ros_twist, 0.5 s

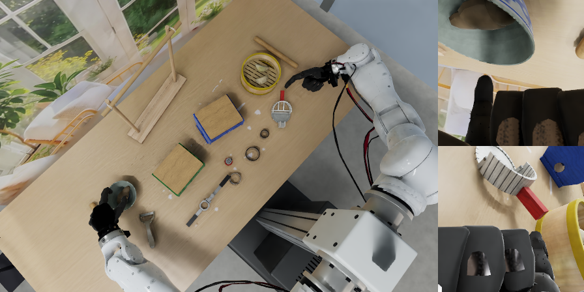R 338 -426 78, 33 91 25, -30 -15 94, 81, tips -40 -108 180, -32 -217 185, 3 -140 115, 13 -136 104, 23 -130 90. L 569 352 90, 19 -75 -63, 94 33 -11, 41, tips -35 126 185, -33 188 186, -9 137 114, 2 136 103, 13 133 91. Camera 287 129 1130, 12 -16 -98, -75 -66 1

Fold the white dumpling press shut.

right_twist: {linear: {x: -0.003, y: 0.040, z: -0.035}, angular: {x: 0.00, y: 0.00, z: -0.02}}
right_gripper: {position: 0.084}
right_thumb: {thumb_x: 0.000, thumb_y: 0.000, thumb_z: 0.000}
right_index: {index_x: 0.000, index_y: 0.000, index_z: 0.000}
right_middle: {middle_x: 0.000, middle_y: 0.000, middle_z: 0.000}
right_ring: {ring_x: 0.000, ring_y: 0.000, ring_z: 0.000}
right_little: {little_x: 0.000, little_y: 0.000, little_z: 0.000}
left_twist: {linear: {x: 0.000, y: 0.000, z: 0.000}, angular: {x: 0.00, y: 0.00, z: 0.00}}
left_gripper: {position: 0.042}
left_thumb: {thumb_x: 0.000, thumb_y: 0.000, thumb_z: 0.000}
left_index: {index_x: 0.000, index_y: 0.000, index_z: 0.000}
left_middle: {middle_x: 0.000, middle_y: 0.000, middle_z: 0.000}
left_ring: {ring_x: 0.000, ring_y: 0.000, ring_z: 0.000}
left_little: {little_x: 0.000, little_y: 0.000, little_z: 0.000}
